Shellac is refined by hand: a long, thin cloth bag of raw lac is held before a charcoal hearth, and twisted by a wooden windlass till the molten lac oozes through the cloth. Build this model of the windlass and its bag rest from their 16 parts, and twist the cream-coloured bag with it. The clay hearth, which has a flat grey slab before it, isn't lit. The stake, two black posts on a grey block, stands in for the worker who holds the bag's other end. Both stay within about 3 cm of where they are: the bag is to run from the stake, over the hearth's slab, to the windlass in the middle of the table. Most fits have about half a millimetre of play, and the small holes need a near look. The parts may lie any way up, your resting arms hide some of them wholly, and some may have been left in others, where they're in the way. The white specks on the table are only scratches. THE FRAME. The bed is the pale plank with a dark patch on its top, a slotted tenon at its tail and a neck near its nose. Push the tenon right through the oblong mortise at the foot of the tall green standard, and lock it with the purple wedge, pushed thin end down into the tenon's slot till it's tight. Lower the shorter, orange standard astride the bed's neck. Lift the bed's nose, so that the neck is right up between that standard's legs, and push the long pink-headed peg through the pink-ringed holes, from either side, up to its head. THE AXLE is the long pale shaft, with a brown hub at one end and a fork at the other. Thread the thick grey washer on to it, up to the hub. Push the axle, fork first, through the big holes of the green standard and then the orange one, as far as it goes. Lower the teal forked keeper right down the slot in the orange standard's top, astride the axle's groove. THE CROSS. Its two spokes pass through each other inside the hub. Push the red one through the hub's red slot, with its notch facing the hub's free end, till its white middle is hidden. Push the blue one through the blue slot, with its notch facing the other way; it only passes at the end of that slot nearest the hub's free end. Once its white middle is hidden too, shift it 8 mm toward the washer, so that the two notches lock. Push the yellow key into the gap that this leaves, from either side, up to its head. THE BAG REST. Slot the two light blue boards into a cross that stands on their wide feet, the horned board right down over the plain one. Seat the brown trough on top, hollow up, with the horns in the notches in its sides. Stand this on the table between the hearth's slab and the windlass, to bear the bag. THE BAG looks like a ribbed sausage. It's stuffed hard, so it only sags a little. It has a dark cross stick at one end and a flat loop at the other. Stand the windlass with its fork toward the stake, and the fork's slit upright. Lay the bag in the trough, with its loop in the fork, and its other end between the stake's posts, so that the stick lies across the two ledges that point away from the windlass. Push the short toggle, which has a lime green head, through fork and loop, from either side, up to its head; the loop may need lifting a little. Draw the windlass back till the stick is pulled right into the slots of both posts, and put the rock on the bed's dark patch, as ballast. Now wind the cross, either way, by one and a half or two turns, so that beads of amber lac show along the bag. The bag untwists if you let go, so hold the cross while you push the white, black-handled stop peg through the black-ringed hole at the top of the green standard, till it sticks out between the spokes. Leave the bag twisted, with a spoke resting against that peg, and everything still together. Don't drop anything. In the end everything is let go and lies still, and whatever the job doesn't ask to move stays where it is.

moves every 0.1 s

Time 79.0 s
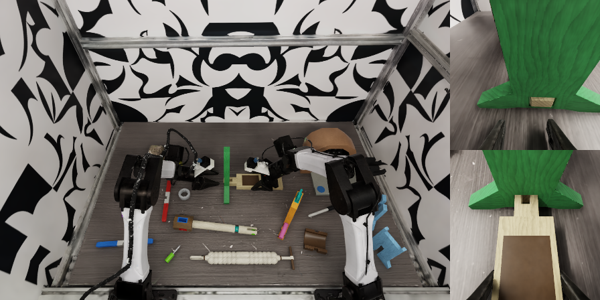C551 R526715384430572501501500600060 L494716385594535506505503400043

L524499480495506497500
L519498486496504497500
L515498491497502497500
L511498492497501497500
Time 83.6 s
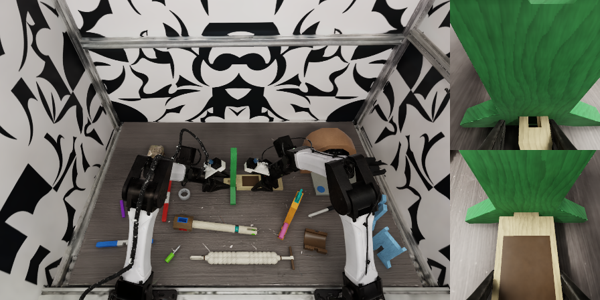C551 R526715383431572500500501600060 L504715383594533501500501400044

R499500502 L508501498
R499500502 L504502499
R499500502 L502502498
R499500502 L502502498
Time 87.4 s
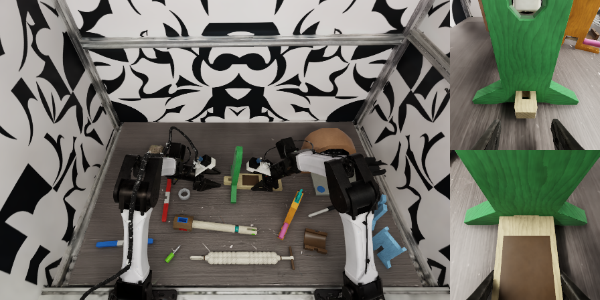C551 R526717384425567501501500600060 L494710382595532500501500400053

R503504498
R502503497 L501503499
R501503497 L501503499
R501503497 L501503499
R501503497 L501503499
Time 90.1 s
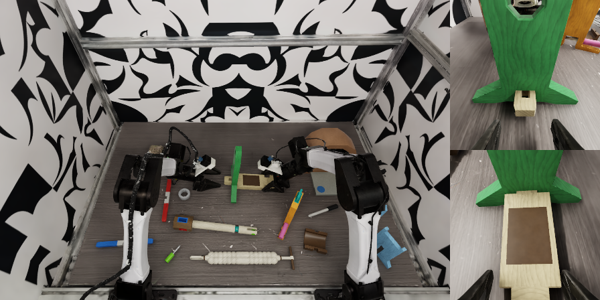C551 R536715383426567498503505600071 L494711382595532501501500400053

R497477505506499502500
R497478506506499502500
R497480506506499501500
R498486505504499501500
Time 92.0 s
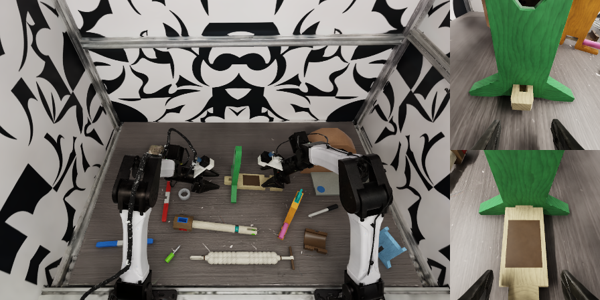C551 R535709385425566501501500600071 L492712380594534502505492400053

R501503499 L460485493487480512500
R501503499 L459481497488480513500
R500502499 L460485495487479514500
R501502499 L460491491484479515500
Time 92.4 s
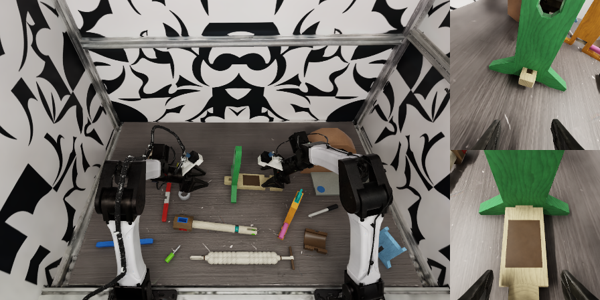C551 R535709385425566501501500600071 L480707380589544515525482405053

R501503499 L459494488483479515500
R500502499 L458494489482479515500
L457494488482478515500
L457495486482478515500
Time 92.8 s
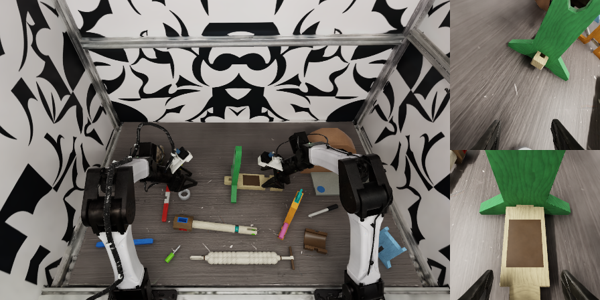C551 R535709385425566501501500600071 L468704378579557524546471416053

L457497484482478515500
L457497483482479514500
L457499482481479514500
L457499482481479515500
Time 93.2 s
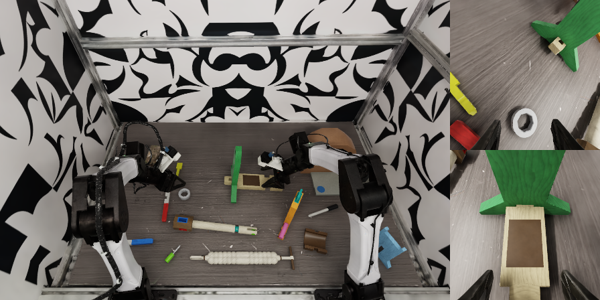C551 R535709385425566501501500600071 L457703375567569527565463433053

L456498484482479515500
L455494487484479516500
L454493488485478516500
L454494487485478516500
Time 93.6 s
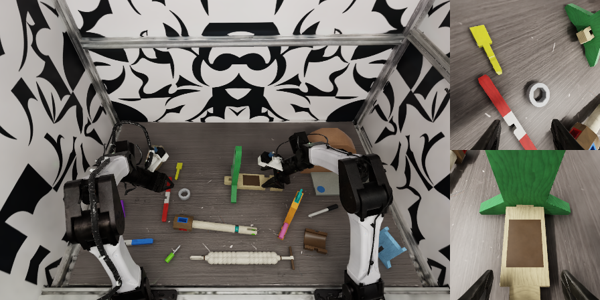C551 R535709385425566501501500600071 L445704372553581526580462454053

L455495486484479516500
L454495486484479516500
L454496485484479516487
L453499484483479516487
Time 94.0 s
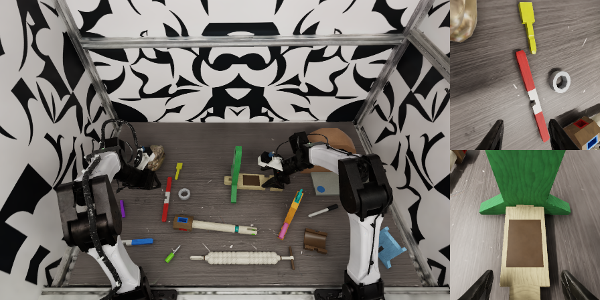C551 R535709385425566501501500600071 L433703370539589522591466477044

L454503482482478516490
L454505482481478516500
L454508480480478515494
L453508480480478515500
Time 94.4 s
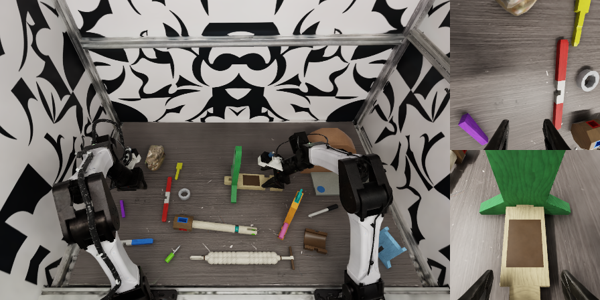C551 R535709385425566501501500600071 L421704368524596514597475501035

L465505483485484512500
L468504483486486512500
L471503483486487511500
L469502485487487511500
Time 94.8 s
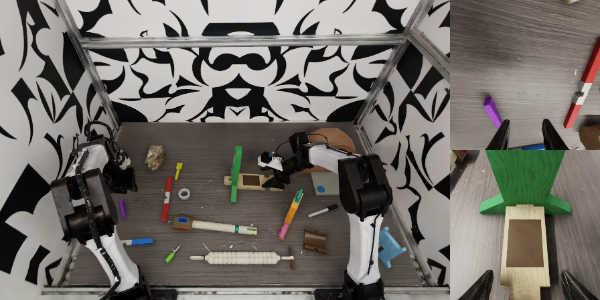C551 R535709385425566501501500600071 L413705366516599506597483517034

L475502486489490509500
L479501486490491509500
L481500486491492508500
L481500488491493508500
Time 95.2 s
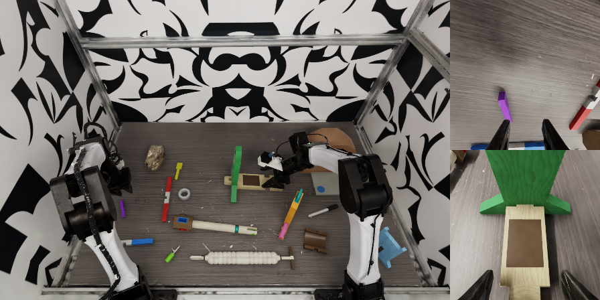C551 R535709385425566501501500600071 L409706364512599500596489526034

L480500488492493507500
L481501488492494507500
L482500487492494507500
L483500488492494507500
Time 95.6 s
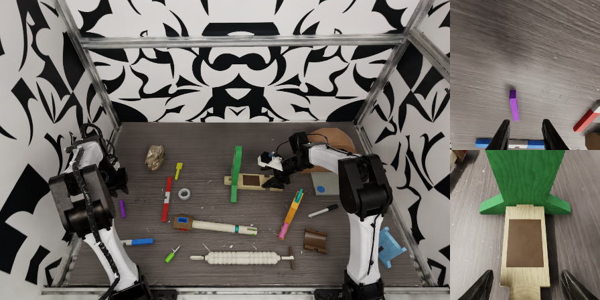C551 R535709385425566501501500600071 L405706363509600496595492531034

L485499489493495507500
L488499490494496506500
L490499490495498505500
L491499491496498505500
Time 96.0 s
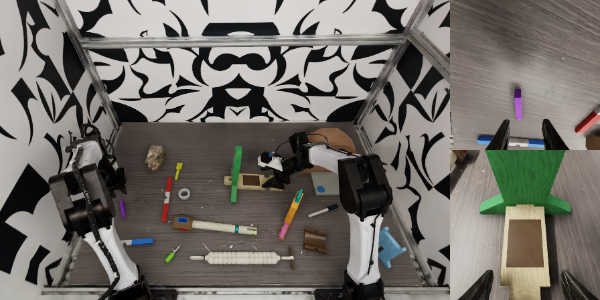C551 R535709385425566501501500600071 L404707363508600494594495534034

L491499491496499504500
L491499491496499504500
L493499493497499504500
L495499495498500503500
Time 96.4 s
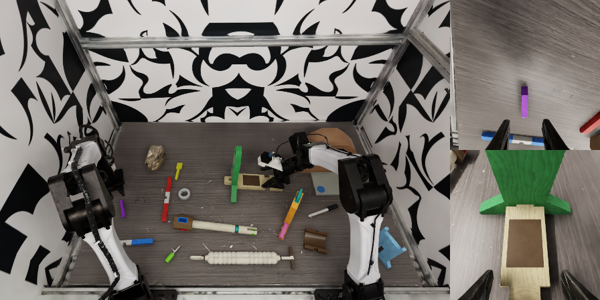C551 R535709385425566501501500600071 L402707361505600492594498535034

L498499498
hold
hold
hold
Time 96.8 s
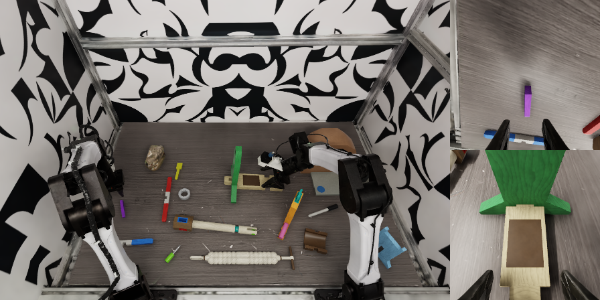C551 R535709385425566501501500600071 L401707361504600491594500535034

hold
L503505500
L505511499
L506519498
L505523498
L503522500
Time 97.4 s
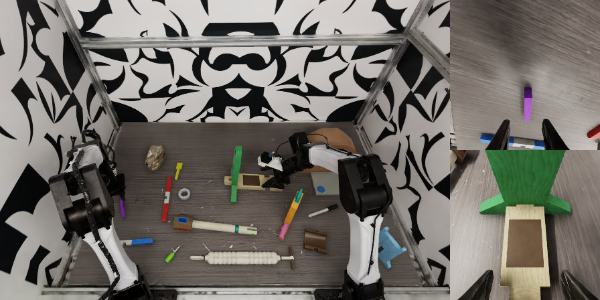C551 R535709385425566501501500600071 L402711358504599489594500535034

L502520502502500501500
L502517503
L502516503
L502516502
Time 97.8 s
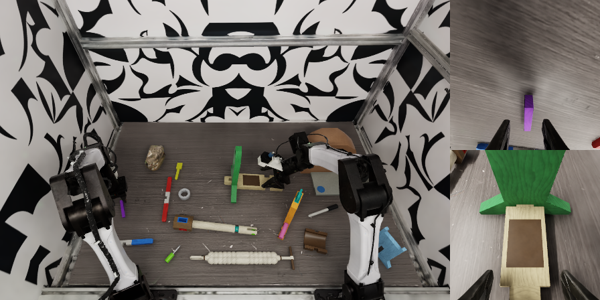C551 R535709385425566501501500600071 L402714359503599491594500535034

L503517501
L503517500
L503516501
L503513501
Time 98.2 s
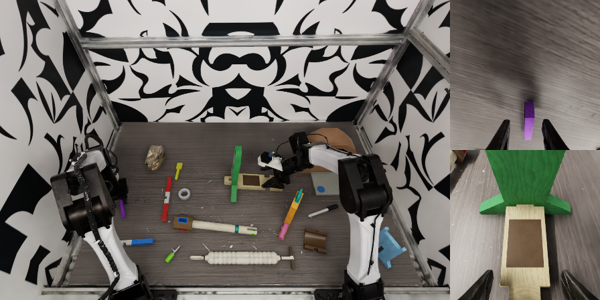C551 R535709385425566501501500600071 L402717358503600491593500535034

L503510501
L503509500
L504508500
L504508500
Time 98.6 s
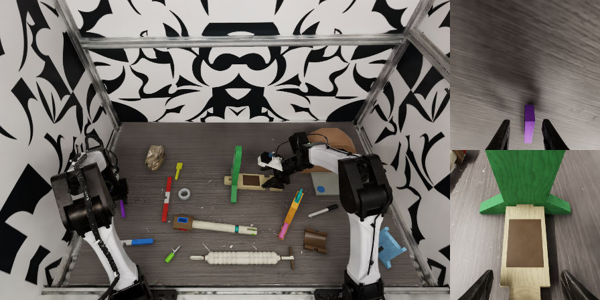C551 R535709385425566501501500600071 L402718359503600491593500536034

L504508500
L503507500
L502504500
hold
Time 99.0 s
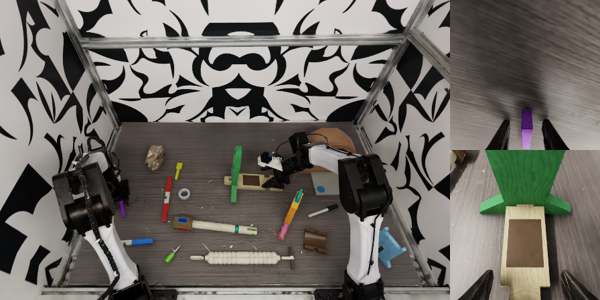C551 R535709385425566501501500600071 L403720358503599490594500535034

hold
hold
L500500500500500500466
L500500500500500500466
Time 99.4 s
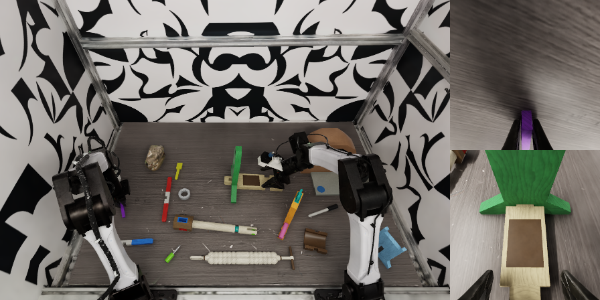C551 R535709385425566501501500600071 L403720359503600491594500535011

L500500500500500500488
L500500500500500500491
L501500500500500500491
L501500500500500500491
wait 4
L500491500
L500482500
L509470502503504498491
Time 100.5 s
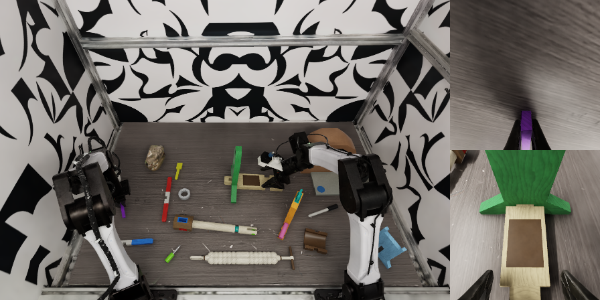C551 R535709385425566501501500600071 L404719358503599489594500535009

L516458505507507495491
L526458511514512493491
L532463515518516490491
L537473515519519488491
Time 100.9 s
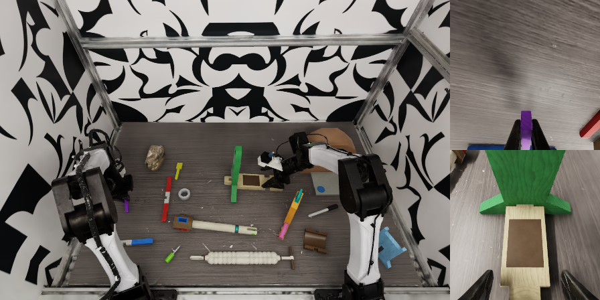C551 R535709385425566501501500600071 L411710360508600498596492525009

L540483513519520487491
L540486515520520487491
L540483519522520487491
L539480523524521487491
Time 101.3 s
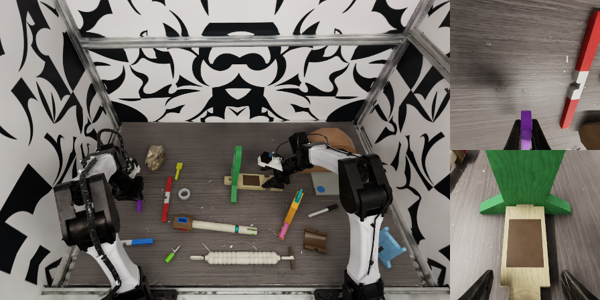C551 R535709385425566501501500600071 L423710361522597508597478506009

L539479523525521486491
L540479522525521486491
L541479521525521486491
L541478522525521486491
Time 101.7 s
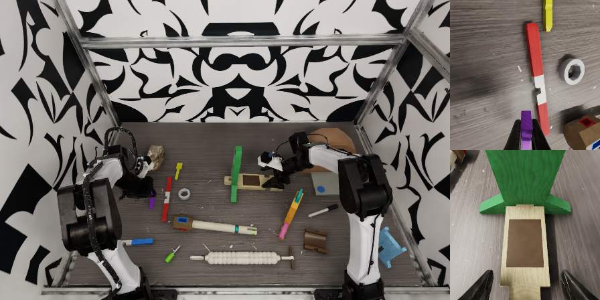C551 R535709385425566501501500600071 L435708364537591518593466483009

L541476522526521486491
L541475522526521486491
L542475521526521485491
L542474521527521485491
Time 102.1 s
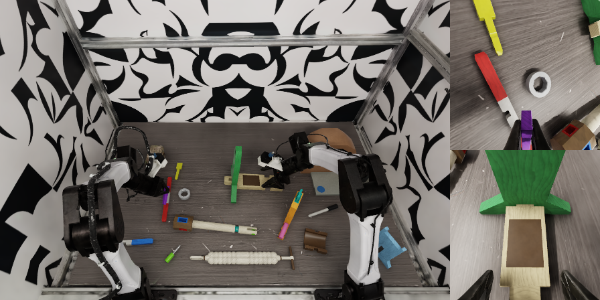C551 R535709385425566501501500600071 L448706367552582525583460461009

L542474521527521485491
L542474520527521485491
L542474520527521485491
L542476519526521484491
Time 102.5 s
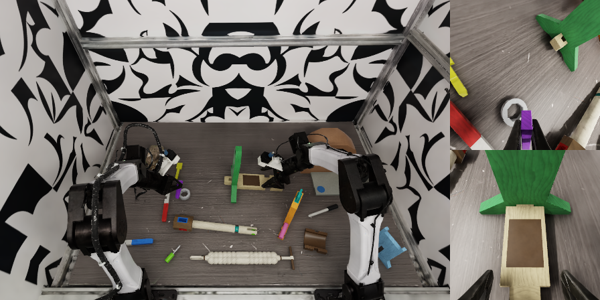C551 R535709385425566501501500600071 L460702371566569529568460439009

L542478518525521484491
L541481516524521484491
L541480515524521484491
L541479515525522483491
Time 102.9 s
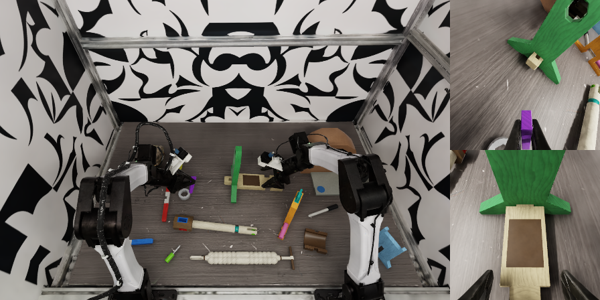C551 R535709385425566501501500600071 L472701374579556525550464421009

L541477515525522483491
L540475517526522483491
L540471519527521483491
L540469519528521483491
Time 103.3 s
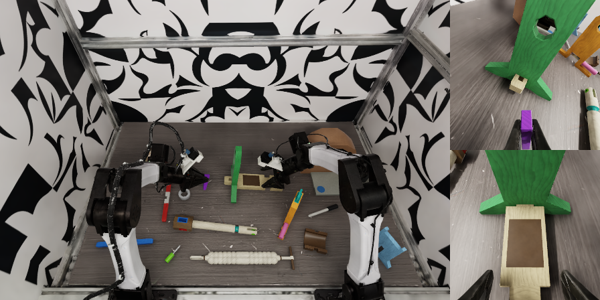C551 R535709385425566501501500600071 L484700376589541517530472409009

L540470517528521482491
L537471516526520483491
L531473513524518484491
L525474511521516486491
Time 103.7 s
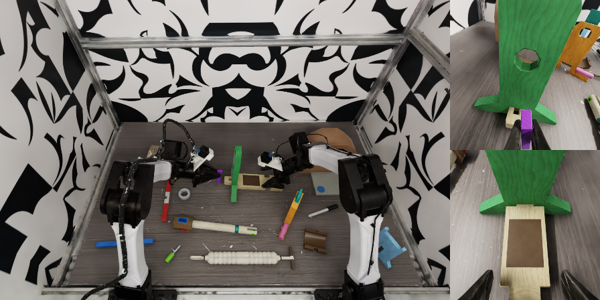C551 R535709385425566501501500600071 L495697380596528507511485402009

L516476509518512489491
L513482507514509491491
L511486505511506493491
L512489504510505494491
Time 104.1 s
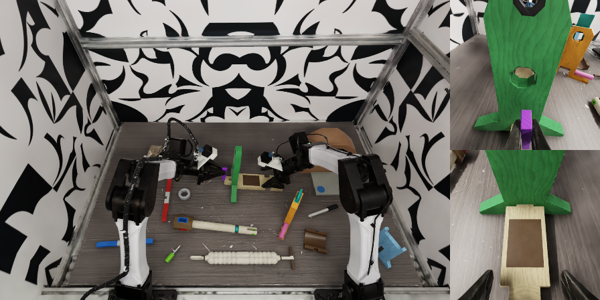C551 R535709385425566501501500600071 L500695381597523503504494400009

L511491504508505495491
L510492503507504495491
L509494503506504495491
L509493504506504495491
